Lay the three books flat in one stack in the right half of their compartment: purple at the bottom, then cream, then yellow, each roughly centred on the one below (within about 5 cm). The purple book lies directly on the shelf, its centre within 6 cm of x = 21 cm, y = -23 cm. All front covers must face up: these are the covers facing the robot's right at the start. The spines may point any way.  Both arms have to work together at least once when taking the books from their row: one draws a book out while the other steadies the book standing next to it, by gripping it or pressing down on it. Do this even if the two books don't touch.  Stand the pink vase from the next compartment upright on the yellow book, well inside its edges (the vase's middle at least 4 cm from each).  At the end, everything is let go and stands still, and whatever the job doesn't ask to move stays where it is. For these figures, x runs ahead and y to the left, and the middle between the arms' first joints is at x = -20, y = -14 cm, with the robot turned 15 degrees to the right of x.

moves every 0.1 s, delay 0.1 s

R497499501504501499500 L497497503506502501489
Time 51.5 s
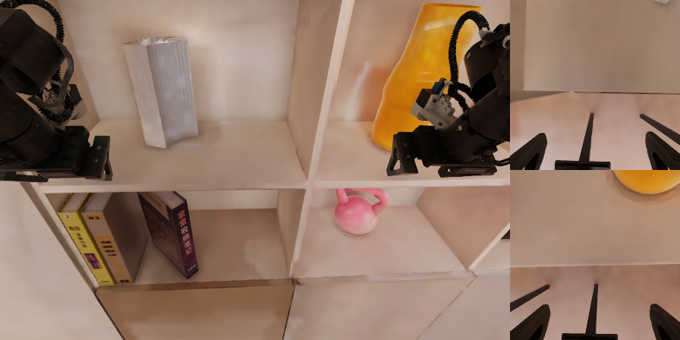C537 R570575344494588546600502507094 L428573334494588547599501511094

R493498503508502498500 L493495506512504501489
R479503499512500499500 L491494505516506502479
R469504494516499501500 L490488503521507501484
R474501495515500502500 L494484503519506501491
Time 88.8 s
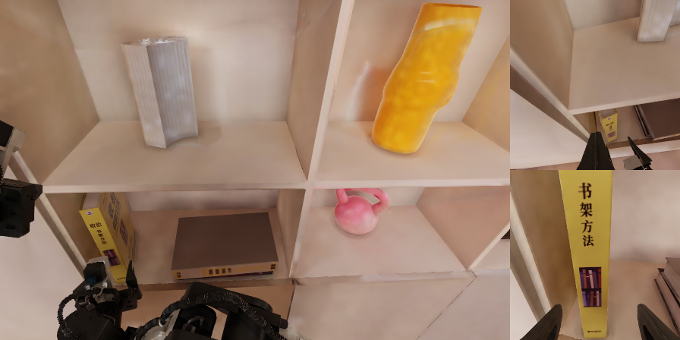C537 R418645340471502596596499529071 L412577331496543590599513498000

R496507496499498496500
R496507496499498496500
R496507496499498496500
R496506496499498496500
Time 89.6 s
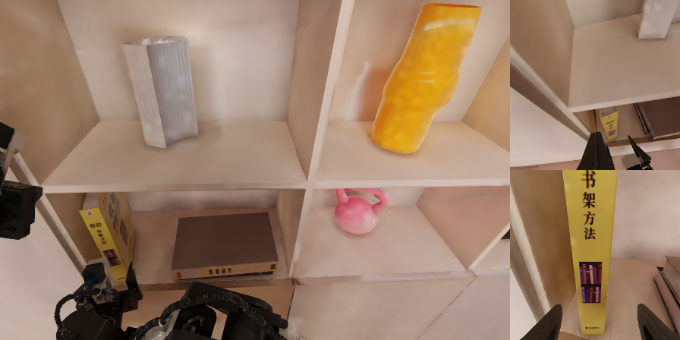C537 R418646340471504596595496529071 L412578331495544590599513499000

R496501496
R496501497
R497501498
hold
hold
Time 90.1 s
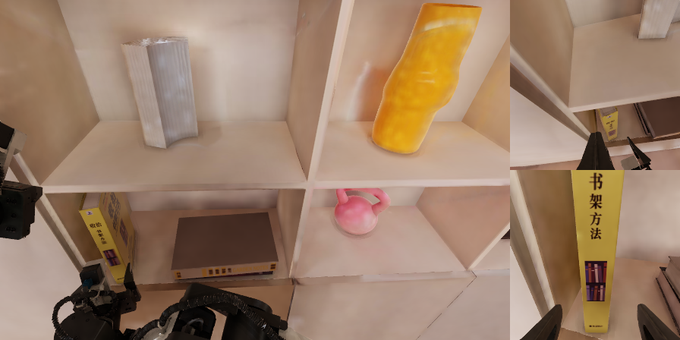C537 R417646339469504595595496531071 L412578331495544590599513499000

hold
R500502501
hold
hold
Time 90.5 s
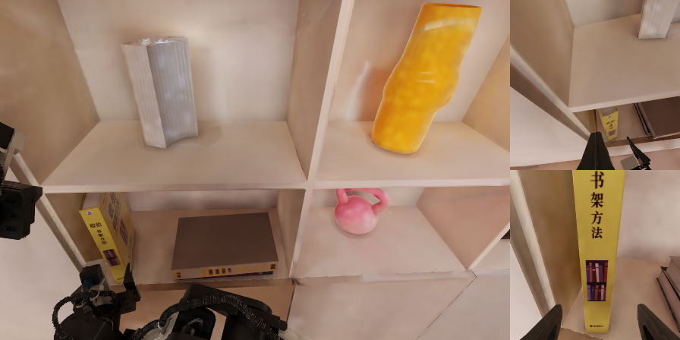C537 R417647339469504595595496531071 L412578331495544590599513499000

hold
hold
R496506509500499497500
R493513516499498494500
R490513527499498493494
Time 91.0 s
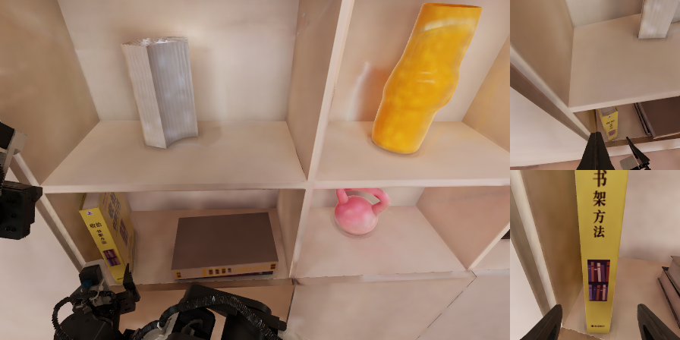C537 R416647339468504595595497532071 L412578331495544590599513499000

R490513536499499492494
R493510544499501493492
R495508545499502494495
R498510535498501494495
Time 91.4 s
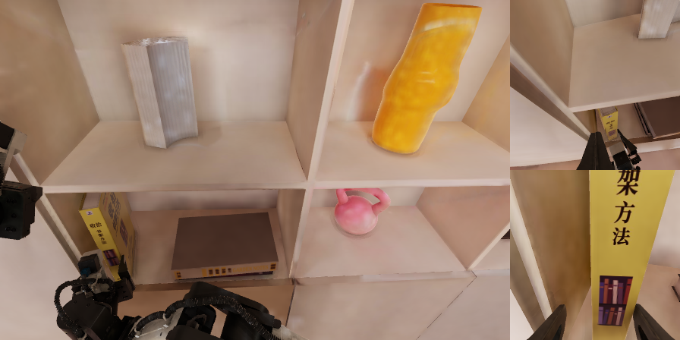C537 R411648350467504594594496533061 L412578331495544590599513499000

R499511525498500495500
R501504512499501497477
R502494504500502501478
R503492502500503502460
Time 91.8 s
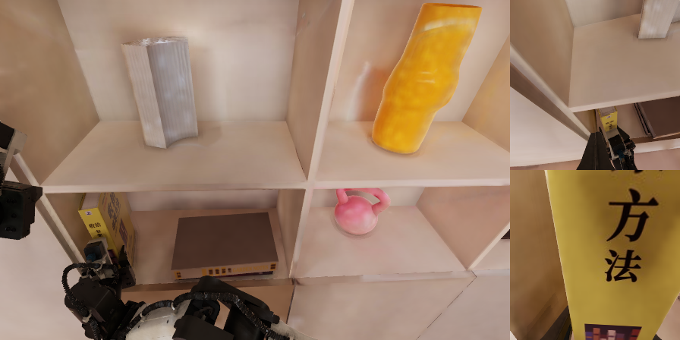C537 R410649354467505594594495533039 L412578331495544590599513499000

R503492503500503502462
R505468500502503509485
R506444497504504516485
R515436488504504518485
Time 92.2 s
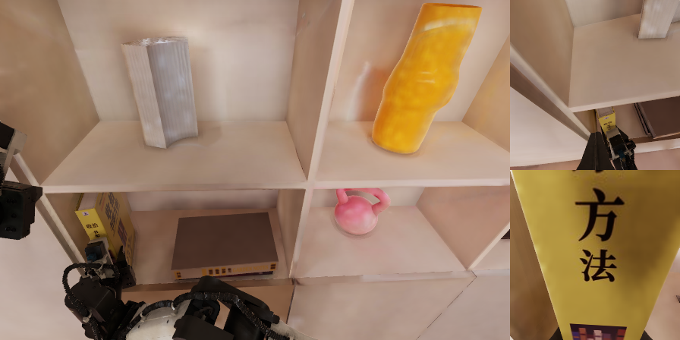C537 R411649354468504595595497532038 L412578331495544590599513499000

R521428480503504517490
R517428483503504517490
R508428490503504519490
R514434489503504520490
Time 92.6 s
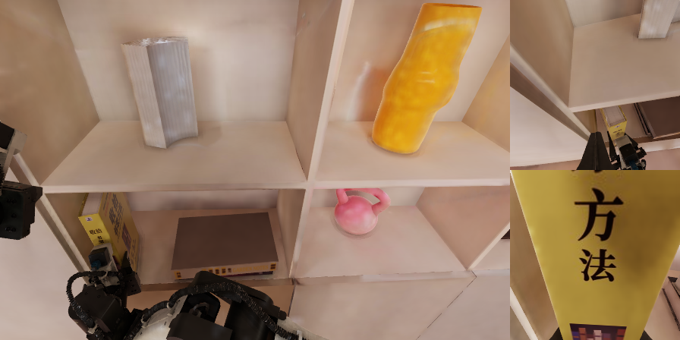C537 R415646349468504595594496533038 L412578331495544590599513499000

R527444484502504516490
R527450485502504515490
R526448480502503517490
R527446477502502518490
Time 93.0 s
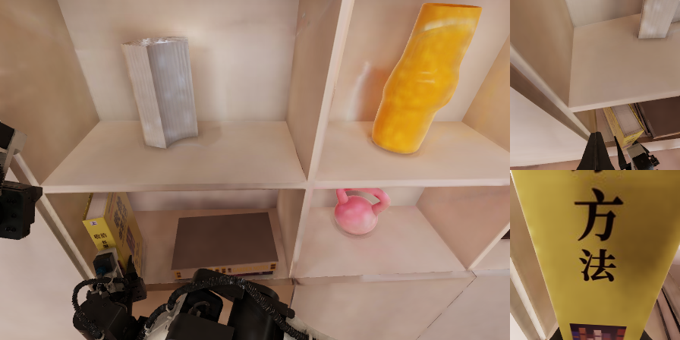C537 R421644344467504594594496533038 L412578331495544590599513499000

R530446478502503518490
R530447476501503518490
R530450473501503518490
R533455470500503517490
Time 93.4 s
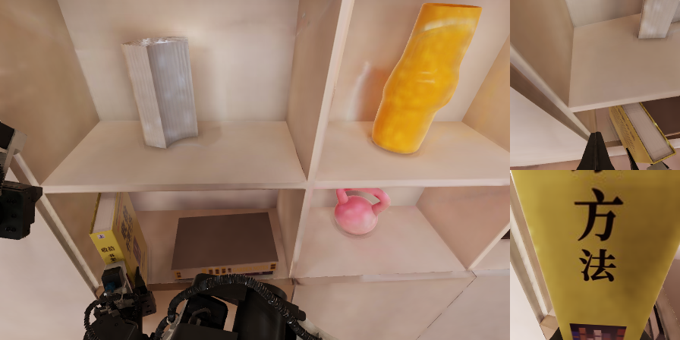C537 R429643335465504594594496535038 L412578331495544590599513499000

R524456479500504517490
R521458477500504516490
R522460475499503515490
R527463468498503513490
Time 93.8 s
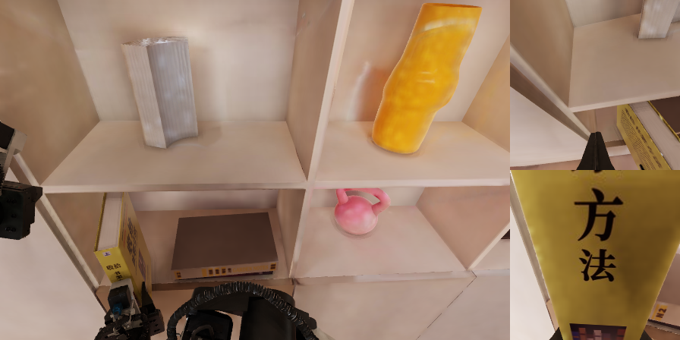C537 R436643326463504593593496537038 L412578331495544590599513499000

R521463475498503513490
R520464475499503509490
R523467475500503504490
R529471470500503499490
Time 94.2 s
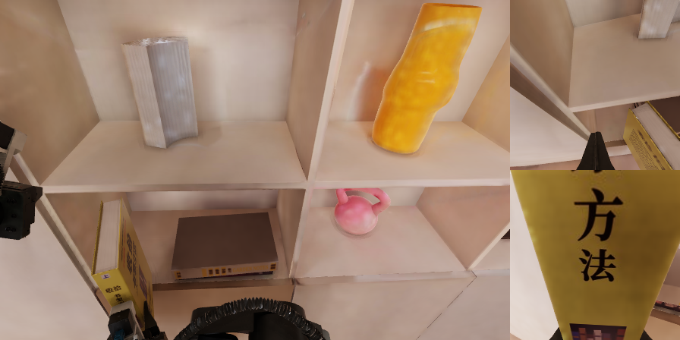C537 R441642315460505592591495540038 L412578331495544590599513499000

R522472478500504501490
R525471478502502497490
R531471480504502492490
R533472485504503491490
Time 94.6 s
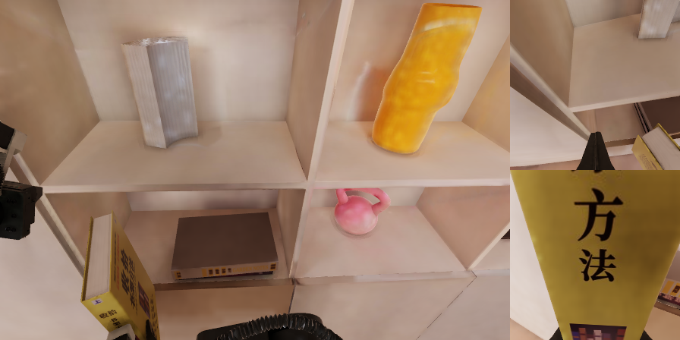C537 R446641305457508590589487544038 L412578331495544590599513499000

R533470488506502488490
R534470491507501485490
R539471496510501481490
R539470499511501479490
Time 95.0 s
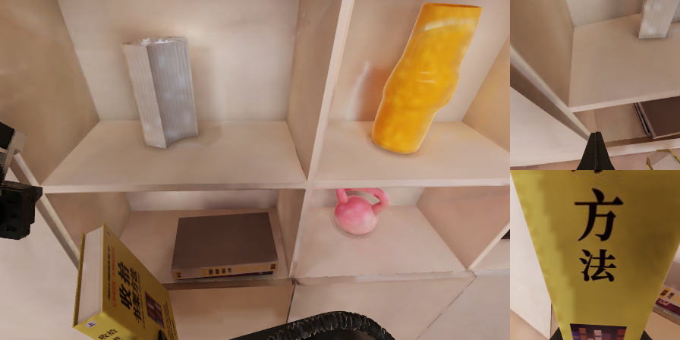C537 R455638299454511588583470547038 L412578331495544590599513499000

R539467503512502479490
R541465506513504478490
R541463508514505479490
R542463509515506479490
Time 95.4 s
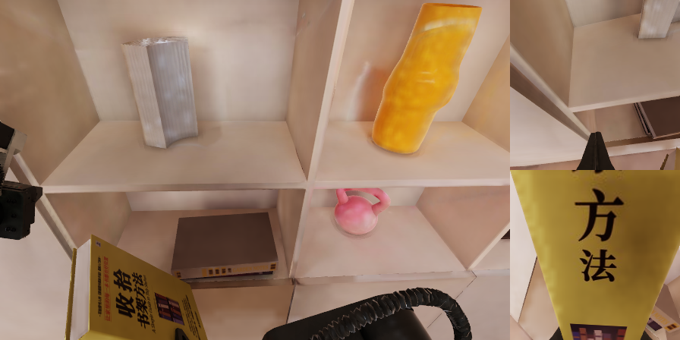C537 R465634299453513587570446546038 L412578331495544590599513499000

R543465515515507479490
R543465520515509479490
R537469524513507480490
R532473525511505480490
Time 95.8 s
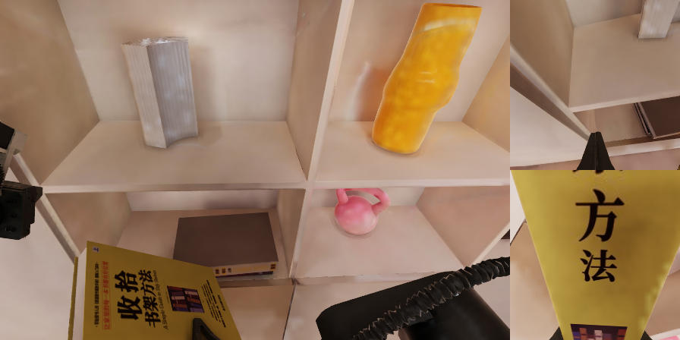C537 R474627301455512589554425538038 L412578331495544590599513499000

R529476535510507483490
R526478540509508486490
R518486545507509486490
R512489546506510487490
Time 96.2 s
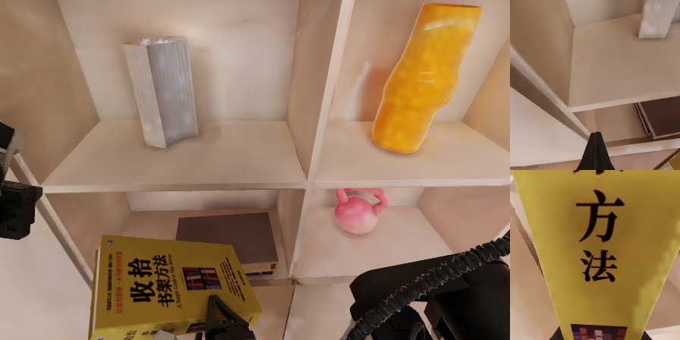C537 R482625311462513592536411527038 L412578331495544590599513499000

R507489537505508492490
R504491537504508493490
R504493539504508493490
R505492543504509494490
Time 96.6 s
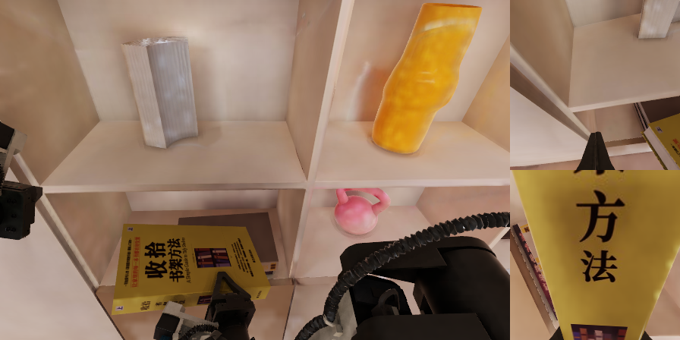C537 R485626323472515595521405521038 L412578331495544590599513499000

R507492546504510493490
R506492545503509493490
R505493546503509493490
R504491532503507496490
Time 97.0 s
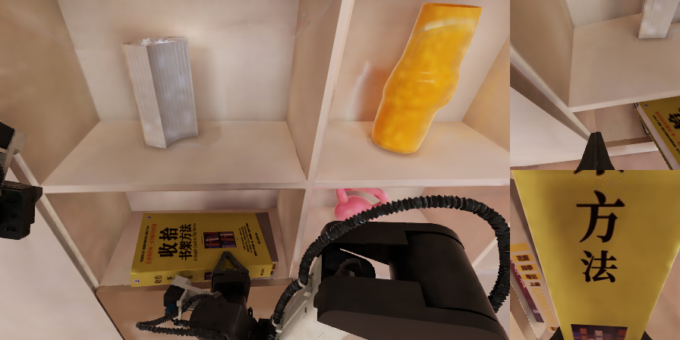C537 R487629337483517597509402519038 L412578331495544590599513499000

R506493532502507496490
R507494535502508495490
R507493534502508497490
R507496532504508502490
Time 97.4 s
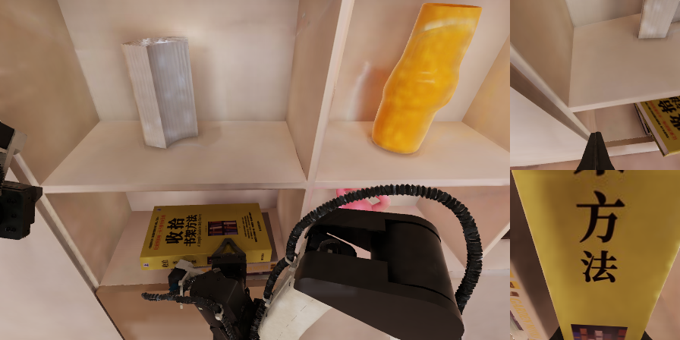C537 R488631349491518598499402518038 L412578331495544590599513499000

R505498525505506507490
R502501519505505509490
R502499515506504511490
R501489511506504512490
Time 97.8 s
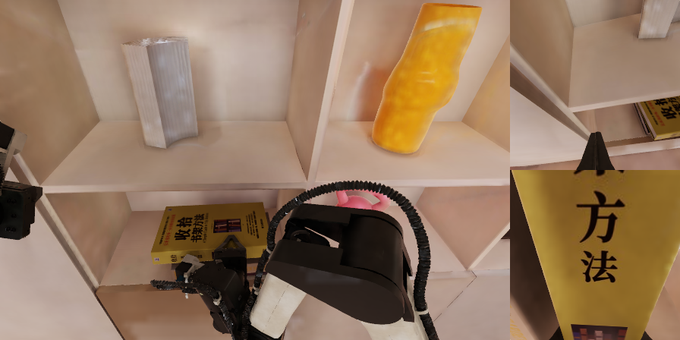C537 R489638353494519598495402519038 L412578331495544590599513499000

R501487508506504513490
R502486506506506513490
R504488505505505510490
R507491503503505507490
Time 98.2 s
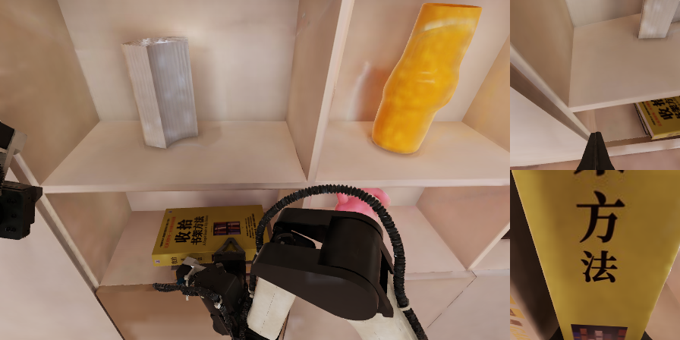C537 R489641353494519598496402518038 L412578331495544590599513499000

R509490502503504505490
R509491502502504504490
R511493501501504502490
R512496500500504500490
R512497500500503499490
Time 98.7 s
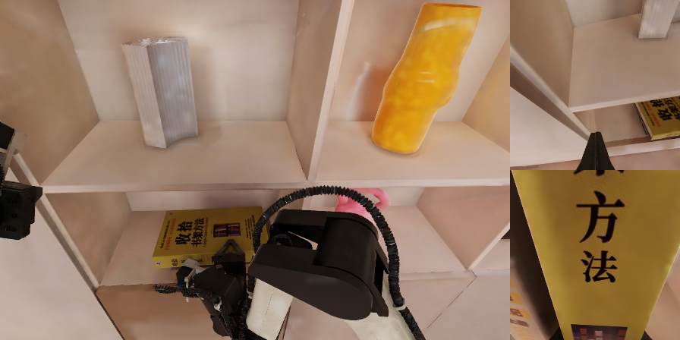C537 R489642353494519598494402519038 L412578331495544590599513499000

R512496500500503500490
R512496500500503500490
R512496500500503500490
R512496500500503500490
R512496500500503500490
R511496501500503500490
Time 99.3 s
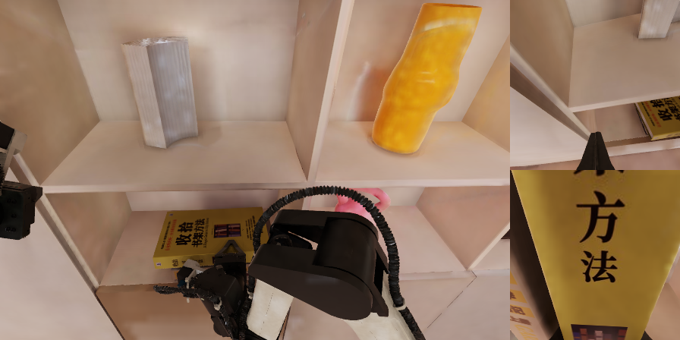C537 R489643353494519598495402519038 L412578331495544590599513499000

R509495501501503500490
R506495502501503500490
R506495502501503500490
R506495502501503500490
R506495502501503500490
R506495502501503500490
R506496502501503500490
R506496502501503500490
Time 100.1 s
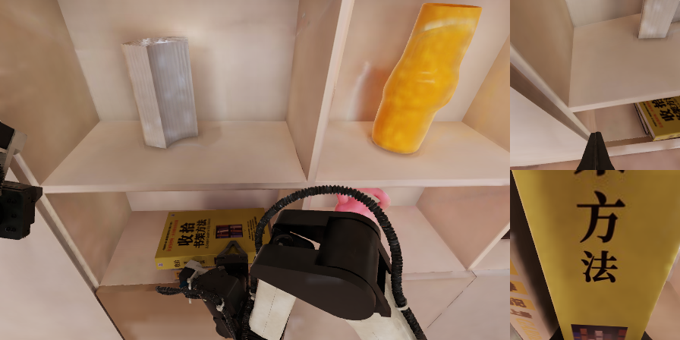C537 R490643353494520598495402519038 L412578331495544590599513499000

R505496502501503500490
R505496503501503500490
R505496503
R505496503501503500490
R507487505502502502490
R510477507503501505490
R515492506500500501509
R514507504497499499500
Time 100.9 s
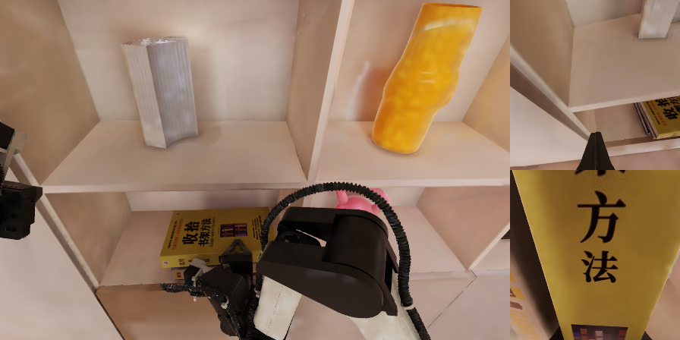C537 R494642354497520598493402520038 L412578331495544590599513499000

R503510502490498500514
R496509501483498499513
R495503500477499501523
R493496500475500504516
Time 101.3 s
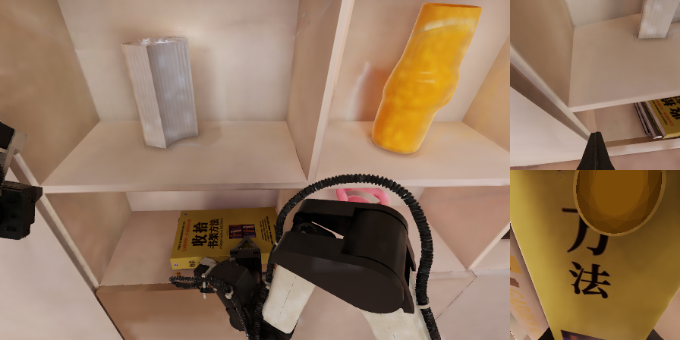C537 R499643354499529596490405529054 L412578331495544590599513499000

R492496490479500505514
R492500477483498504506
R501503465490500500506
R508501460495502498500
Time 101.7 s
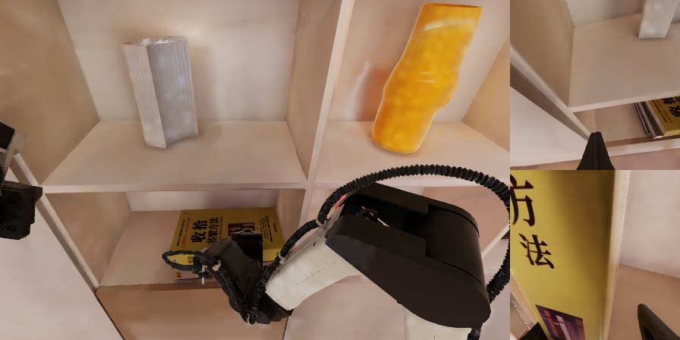C537 R499640353500545590493411544072 L412578331495544590599513499000

R508490458
R509479460500502501500
R512480470497502507500
R517489478492501510500
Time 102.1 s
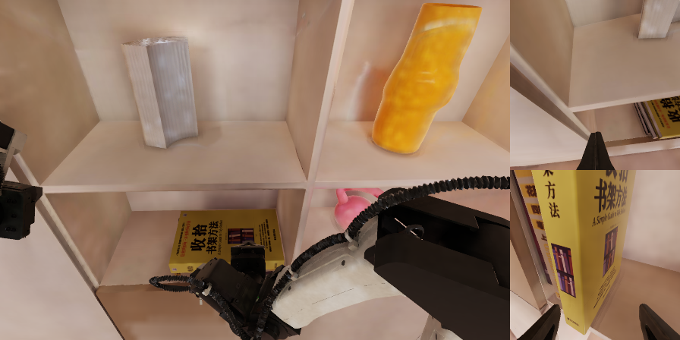C537 R500636341499547588493412547074 L412578331495544590599513499000

R530499484489502512500
R536504486487502514500
R532505488488502513500
R530504489489501515500
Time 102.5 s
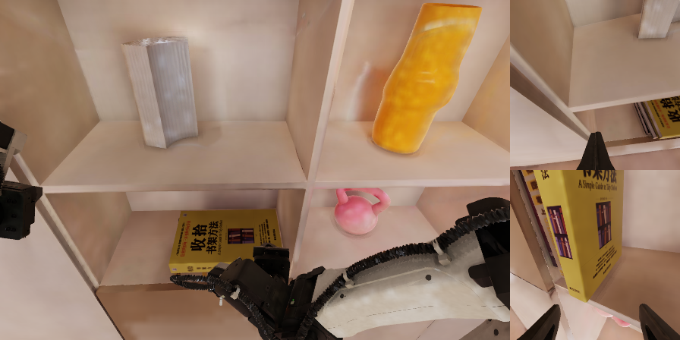C537 R511632336497552585504415552074 L412578331495544590599513499000

R529504489488500516500
R529505490489500515500
R528502494489499517495
R527503497489498518495
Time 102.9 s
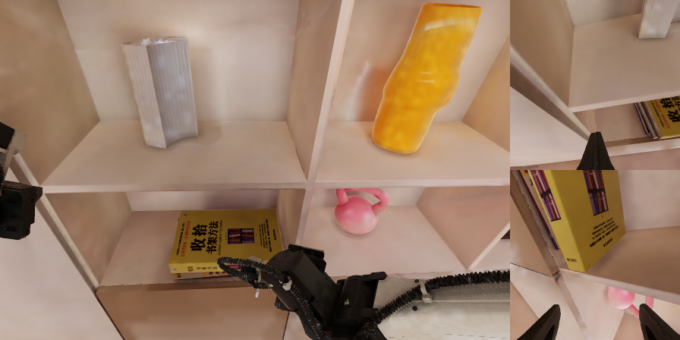C537 R523631334492557582519420557073 L412578331495544590599513499000

R521504498490497514500
R516502502491495515500
R515501506491494517500
R517495513495495519500
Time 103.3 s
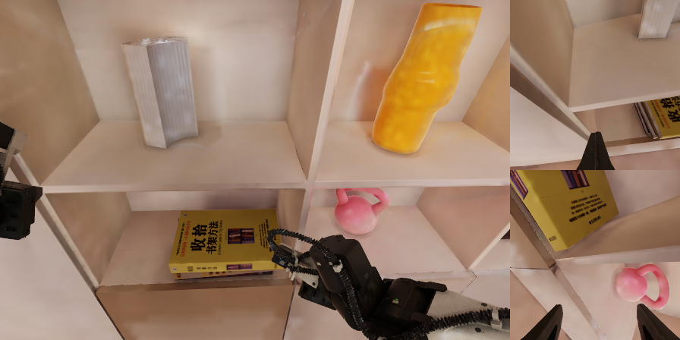C537 R536630336488559580537428558070 L412578331495544590599513499000

R511487517499493520500
R497486514501489517500
R499488517502489518500
R503489521502489518500
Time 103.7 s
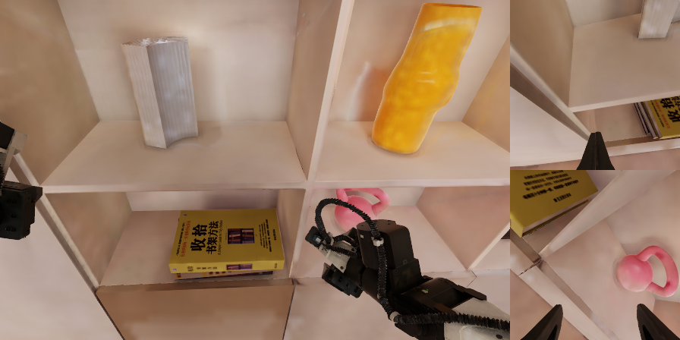C537 R547629342484559579553438558070 L412578331495544590599513499000

R502490519503491516500
R502488520505489515495
R503482523508488516495
R510477527510491516500
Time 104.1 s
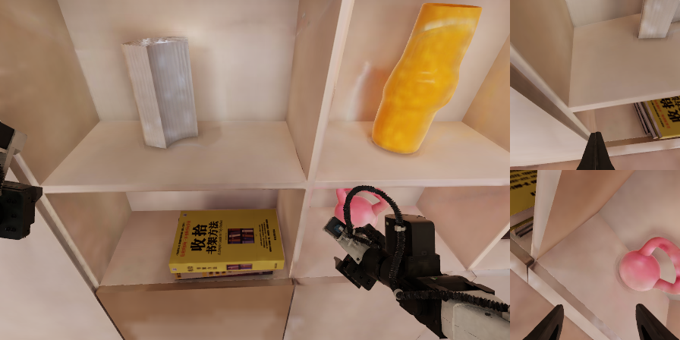C537 R555631346480560578561446558067 L412578331495544590599513499000

R513478527511491515500
R514477528513490515500
R520477530513491515500
R509476526513489511500
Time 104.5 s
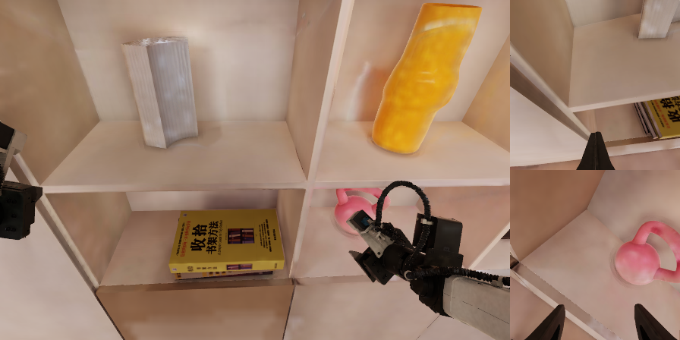C537 R565633350475557579572456554065 L412578331495544590599513499000

R510477526513489511500
R514480526513490512500
R526487527511493514500
R517486523510492511500
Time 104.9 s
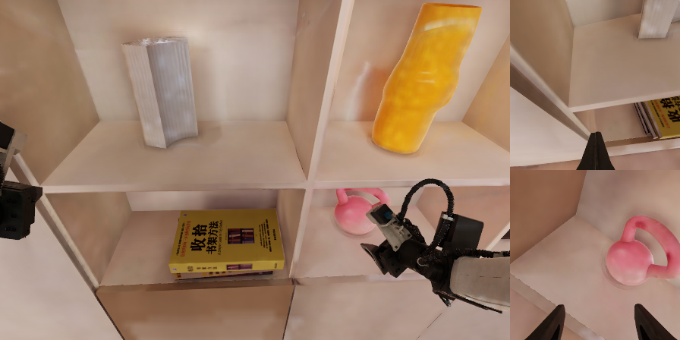C537 R574633355470551581577463552065 L412578331495544590599513499000

R516485525511491512500
R518486527511491514500
R527492528509493517500
R519491523508494514500
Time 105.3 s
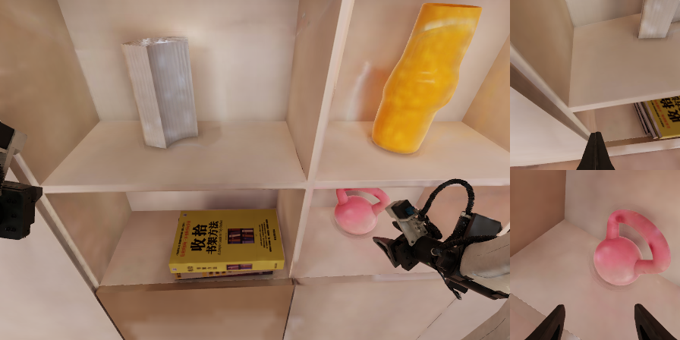C537 R586635362465544583582472549065 L412578331495544590599513499000

R517491524508493515500
R517493526508493516500
R525498530507493518500
R518497523506494516500
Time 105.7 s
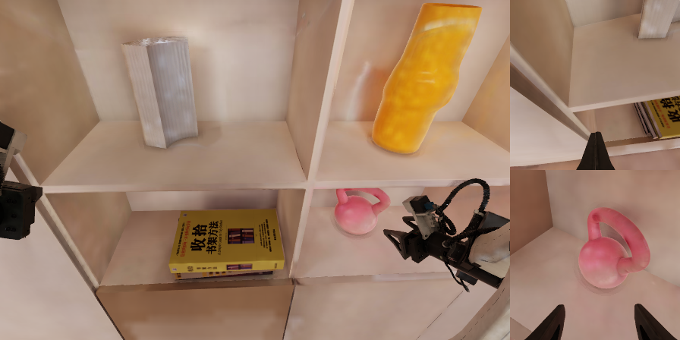C537 R593636368462539584585479548065 L412578331495544590599513499000

R515497526506493516500
R512497527506492516500
R514500530506492515500
R507499520505493512500
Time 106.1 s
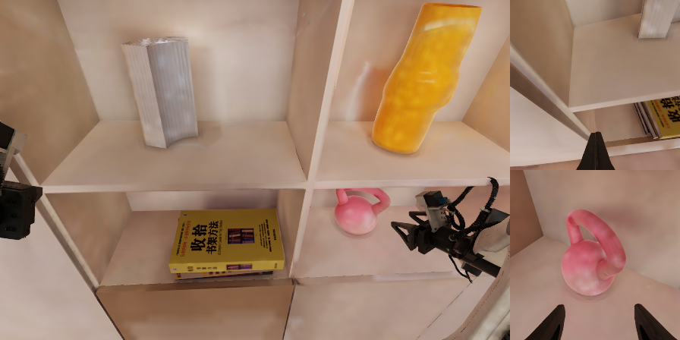C537 R602638377457531585587489548065 L412578331495544590599513499000

R499499518504492511500
R495499518504491510500
R494500520504490510500
R492501518504490509500
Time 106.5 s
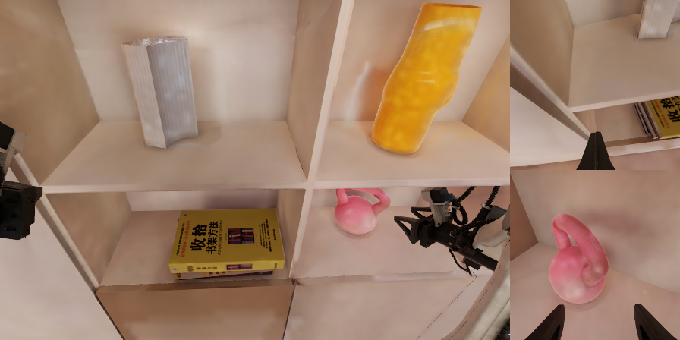C537 R606638382455528585587493548065 L412578331495544590599513499000

R489501512503491508500
R488501511504491507500
R487501511504491506500
R488501513504490506500
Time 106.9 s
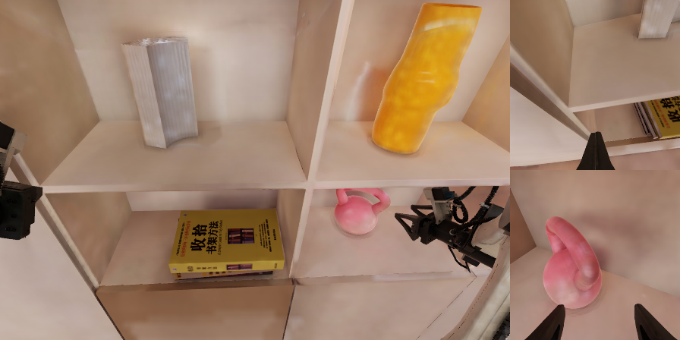C537 R607639384454526585587496549065 L412578331495544590599513499000

R489501508502492505500
R490501503501494504500
R490503500500495504500
R489503500500495504500
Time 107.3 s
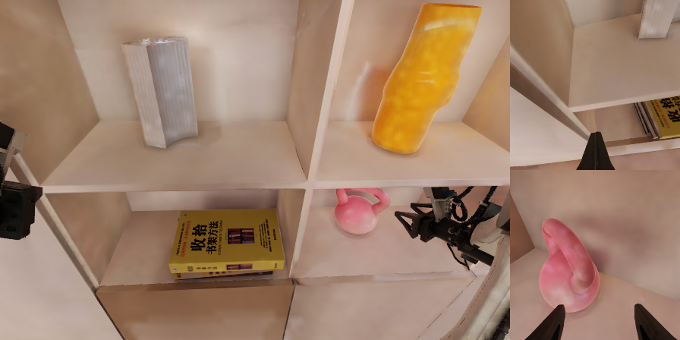C537 R608639386453525585587496549065 L412578331495544590599513499000

R489503500500495504500
R489503500500495504500
R489503500500495504500
R489503500500495504500
R490503500500495504500
R490503500500495504500
R492504500499496504500
R493504500499497503500
R494504500499497503500
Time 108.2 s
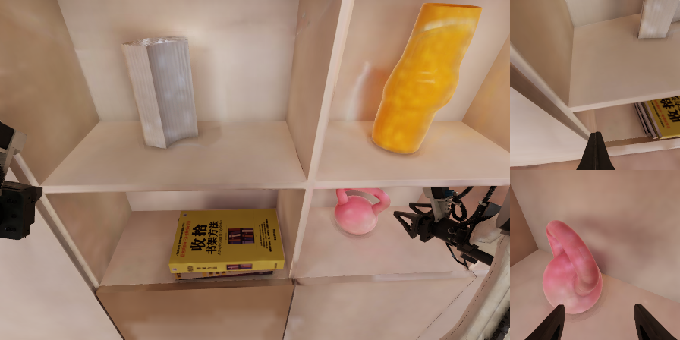C537 R607638386451524584586496551065 L412578331495544590599513499000

R495504501499497503500
R495504501499497503500
R495504501500498502500
R495503501
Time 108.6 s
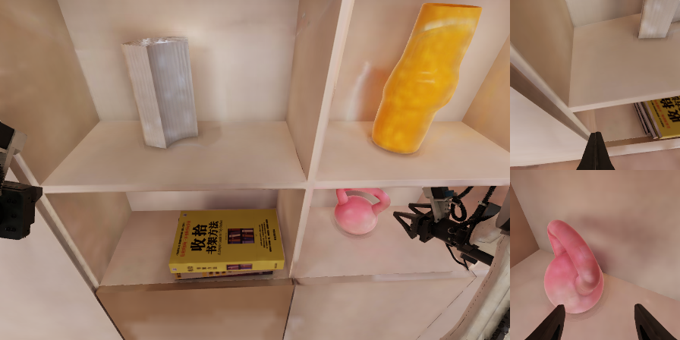C537 R606638385451524584586497551065 L412578331495544590599513499000

R496503501
R496503501
R495503501
R495503501
R495503501
R495503501
R496503501
R496503501
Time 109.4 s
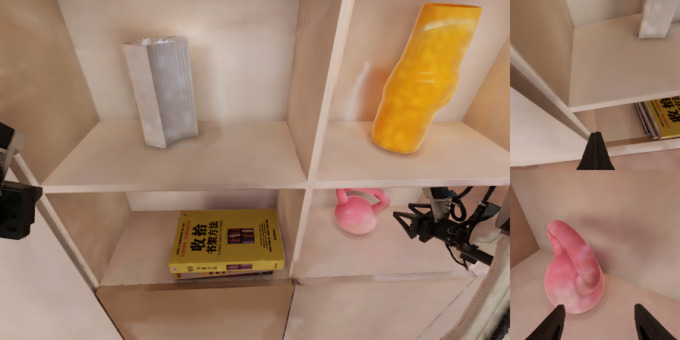C537 R606639386450524583586498552065 L412578331495544590599513499000

R498501501
hold
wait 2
R499504506501504500500
R499509511500509499500
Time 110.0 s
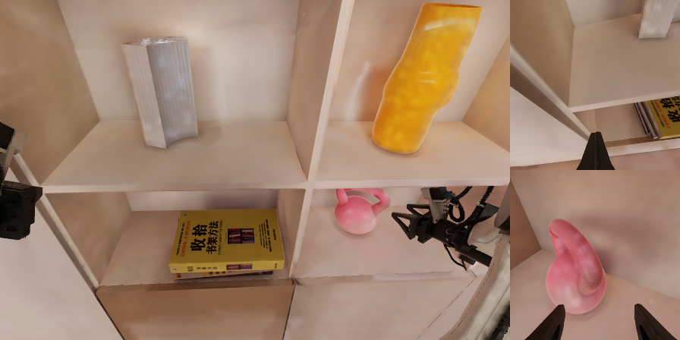C537 R605639386450523583585499552065 L412578331495544590599513499000

R495512515500514500500
R494513519499518500500
R496506526501516498492
R501499531503514497492
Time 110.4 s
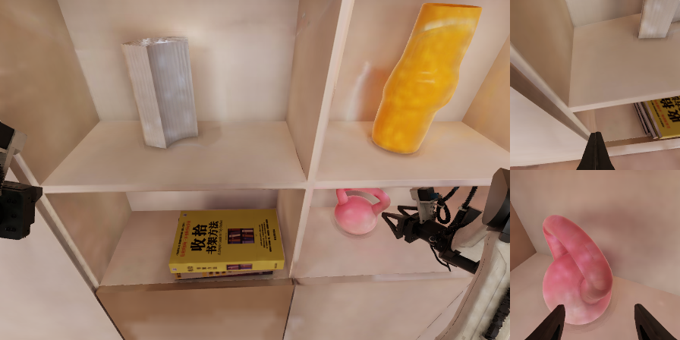C537 R600644389455524586589501546064 L412578331495544590599513499000

R503497530504510496492
R503498529503508497500
R505498525503507497500
R506497520503506497500
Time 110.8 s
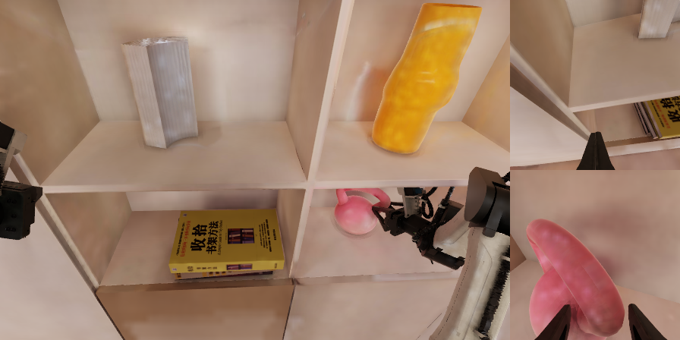C537 R596645397459523588591501542054 L412578331495544590599513499000

R508496510501505497479
R509495502500504498479
R508496500500503498460
R509496500500503497462
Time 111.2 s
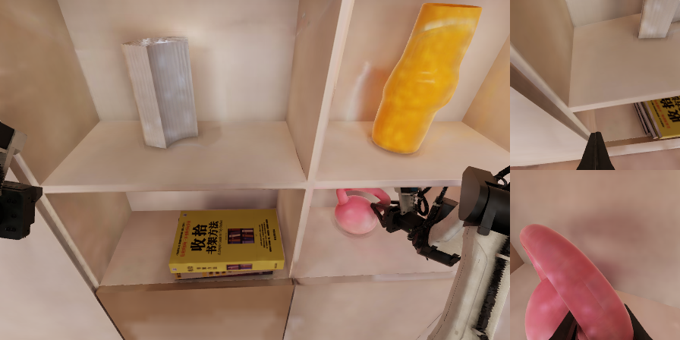C537 R595645399458522588591502542038 L412578331495544590599513499000

R509474501505502496464
R510452502510501496465
R510440498510501497466
R510429495510502497467
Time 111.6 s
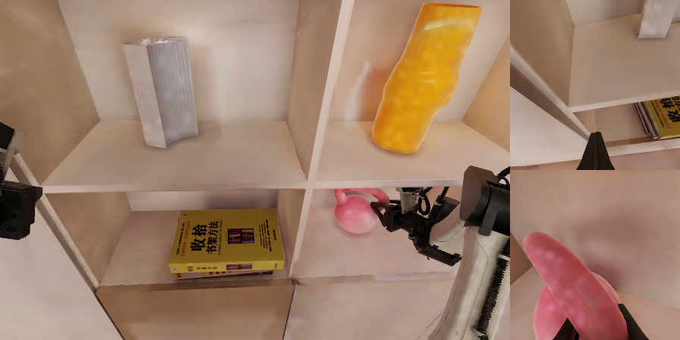C537 R593643398455521587589506545033 L412578331495544590599513499000

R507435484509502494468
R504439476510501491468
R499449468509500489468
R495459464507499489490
